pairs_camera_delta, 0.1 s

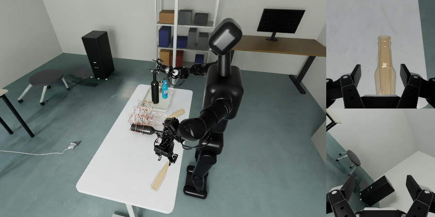R -117 -422 1653, -91 -36 23, 33 -93 -17, 87. L 12 330 1067, -9 82 56, 86 34 -37, 67. Camera 1020, 0 -77 -64

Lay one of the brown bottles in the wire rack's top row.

L: position x=+1 y=+8 z=-3 rotation rx=-2.9 ry=-1.9 rz=-1.4 grip=-1
